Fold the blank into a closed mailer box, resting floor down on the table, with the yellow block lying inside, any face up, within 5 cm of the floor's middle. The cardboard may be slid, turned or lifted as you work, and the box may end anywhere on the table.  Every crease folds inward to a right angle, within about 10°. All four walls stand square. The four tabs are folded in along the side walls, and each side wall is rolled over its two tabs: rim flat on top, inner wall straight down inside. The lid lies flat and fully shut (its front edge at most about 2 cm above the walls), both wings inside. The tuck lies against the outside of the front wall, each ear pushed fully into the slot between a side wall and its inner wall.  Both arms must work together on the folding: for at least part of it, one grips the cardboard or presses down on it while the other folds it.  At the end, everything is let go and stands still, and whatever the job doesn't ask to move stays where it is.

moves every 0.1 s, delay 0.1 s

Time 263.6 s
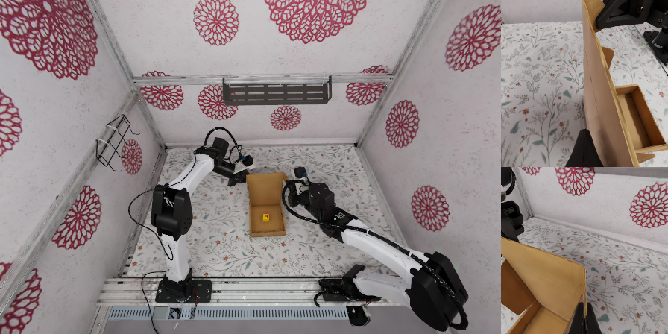C551 R532666366455529585589501546002 L502677373585551490488499401000

R497500498500513499500
R498500499500520499500
R499502500499524500500
R502503502498526501500 L499502500
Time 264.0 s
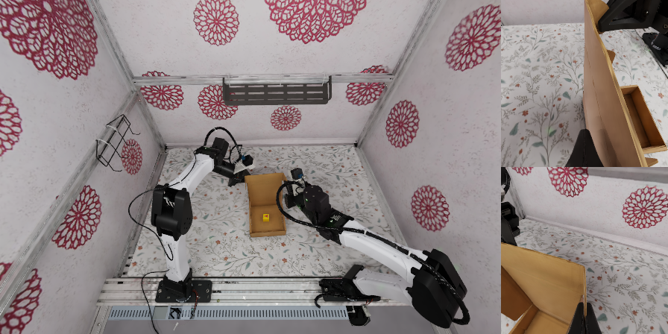C551 R530665365464528589593497538002 L502676373586551489488499401000

R503503502498527502500
R504504502498528502500
R505504501499528502500 L499502500
R507504501500522502500
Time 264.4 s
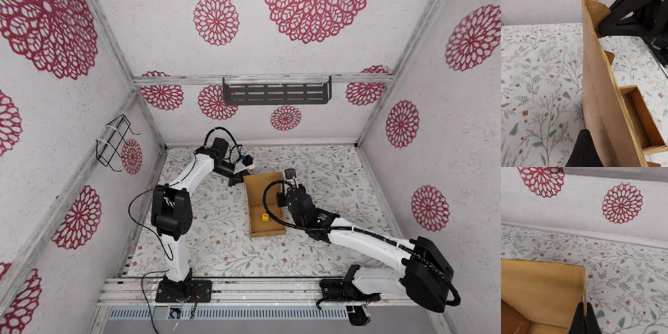C551 R528665366485529595599497517002 L502676373586551489488499401000

R509504500500515502500
R510503499500510502500
R507502499500507501500
R504501499500505500500
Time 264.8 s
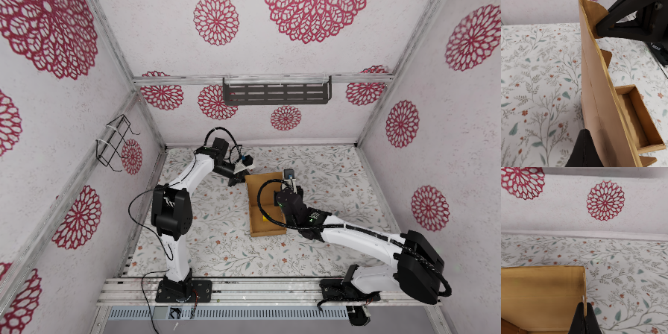C551 R529666366496529596600498504002 L502676373586551489488499401000

R502501499500503500500
R502501499
hold
R501501499
R501501499
R501501499
R501501499
R501501499
hold
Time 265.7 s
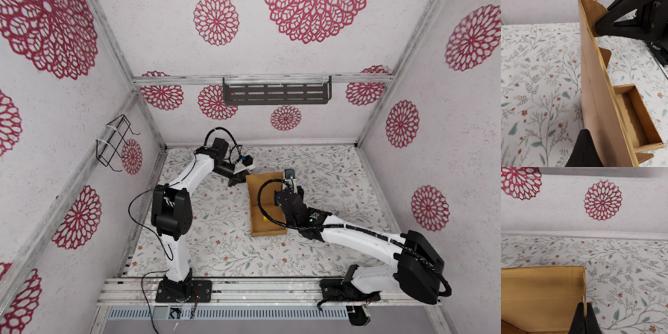C551 R530666366498529596600498503002 L502677373586551489488499401000

hold
hold
hold
hold
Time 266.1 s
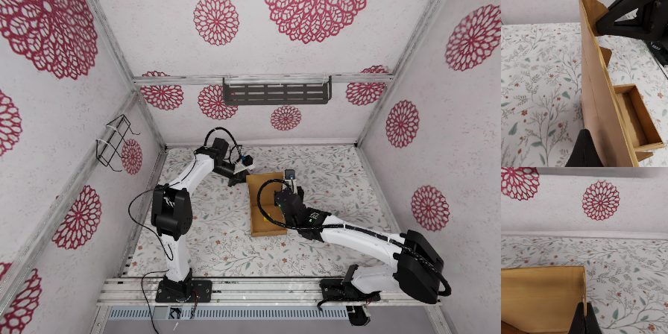C551 R530666366499528596600498501002 L502677373585551489488499401000

hold
hold
R500501500500500500540
R500501500500500500540
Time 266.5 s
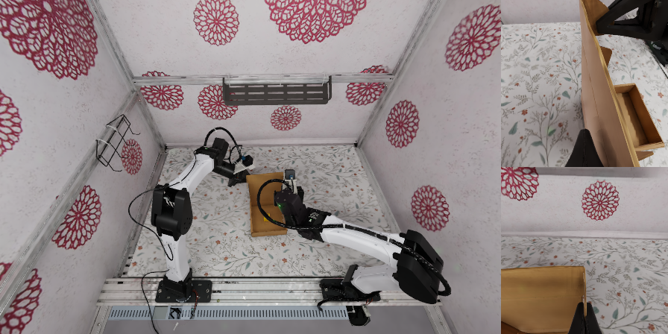C551 R530666366500528596600498501010 L502677373585551489488499401000

R499501500500500500524
hold
R498501500
R498500499
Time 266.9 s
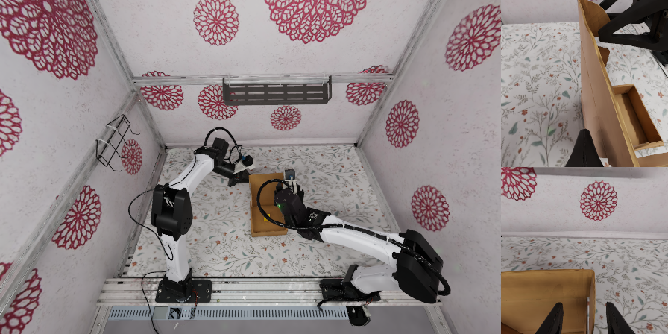C551 R530666366501528596600497500041 L502677373585551489488499401000

R498499495
R498497490
R499496486
R502494484
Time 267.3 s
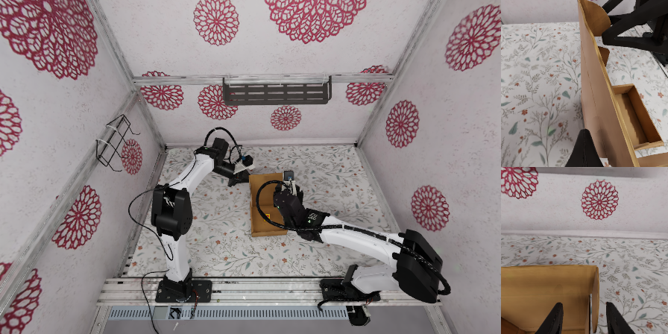C551 R529666364500529596600496501041 L502677373585551489488499401000

R504491483
R505491484
R505493485
R505496490
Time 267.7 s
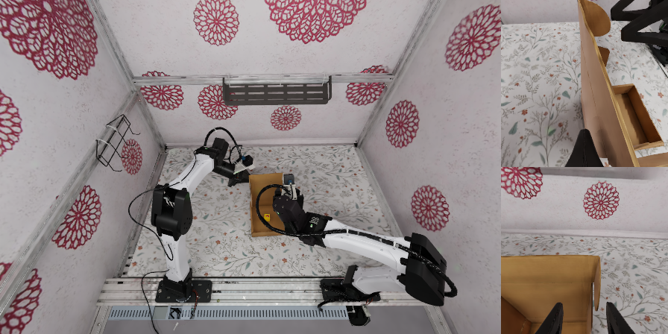C551 R529665360500528596600496502041 L502677373585551489488499401000

R505496491
R505495491
R504494490
R504493489
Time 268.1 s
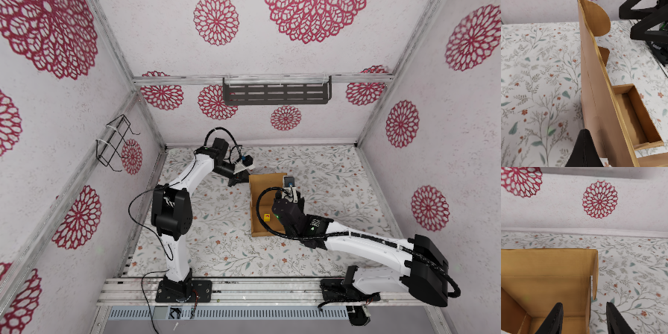C551 R529664357500529596600496501041 L502677373585551489488499401000

R504494491
R504494494
R504495496
R504495498
